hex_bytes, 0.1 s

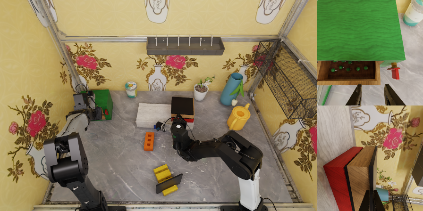R 102 754 562, 6 15 99, 3 -99 15, 4. L -343 757 591, -6 74 67, 100 0 8, 32. Camera 894, 0 76 65, 100 0 0

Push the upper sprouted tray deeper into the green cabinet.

800800800800800800F8179F79A7B28068F780C77C
